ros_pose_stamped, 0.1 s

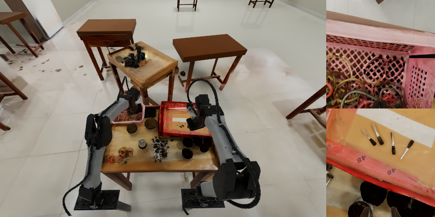R 321 -237 186, 34 12 -93, 31 -95 -1, 22. L 523 116 60, 35 -6 -93, 14 -98 11, 3. Camera -81 -69 816, 65 -1 -76, -1 -100 0
right_pose: {position: {x: 0.3206, y: -0.2371, z: 0.1856}, orientation: {x: -0.972, y: -0.153, z: -0.178, w: 0.032}}
right_gripper: {position: 0.0221}
left_pose: {position: {x: 0.5233, y: 0.1157, z: 0.0597}, orientation: {x: 0.980, y: 0.078, z: 0.177, w: 0.043}}
left_gripper: {position: 0.0035}

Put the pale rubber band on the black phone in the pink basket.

left_pose: {position: {x: 0.5248, y: 0.1167, z: 0.0503}, orientation: {x: 0.983, y: 0.068, z: 0.163, w: 0.055}}
left_gripper: {position: 0.0000}
